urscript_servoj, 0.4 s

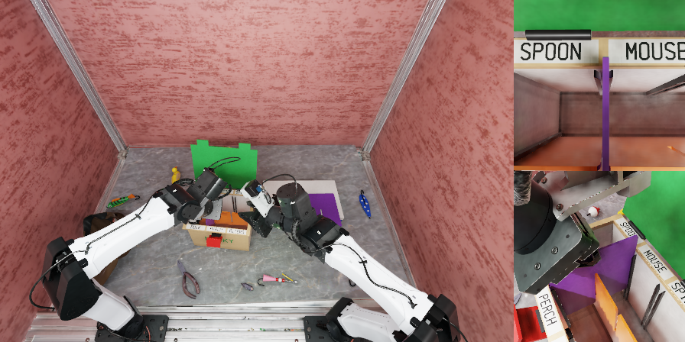R joints 39 65 56 -17 -18 -8, 255 -31 265, 47 76 -44, 85 -52 0, 35. L joints -41 90 79 -51 -19 -31, 316 90 181, 53 -4 -84, -11 -99 -1, 3. Camera -117 -56 892, 63 0 -77, 0 -100 1
servoj([0.6835, 1.1371, 0.9721, -0.3047, -0.3073, -0.1325]) # right
rq_move(155) # right
servoj([-0.7209, 1.5731, 1.3756, -0.8983, -0.3392, -0.5487]) # left
rq_move(247) # left

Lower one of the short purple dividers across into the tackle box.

servoj([-0.7164, 1.5521, 1.2012, -0.7184, -0.3209, -0.5441]) # left
rq_move(255) # left
